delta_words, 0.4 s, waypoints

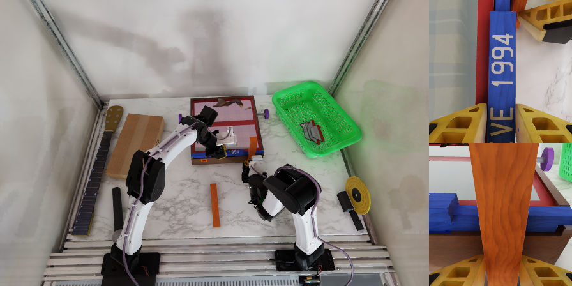R 145 943 483, -4 25 97, 100 -2 5, 26. L 28 898 508, 56 83 0, 5 -3 -100, 20. Camera 986, -1 85 52, 100 1 0

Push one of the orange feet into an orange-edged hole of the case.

R up 26 away 17 tipaway 5 cw 1 tipleft 3 close 11 L down 5 near 30 tipnear 6 cw 2 tipleft 1 close 11
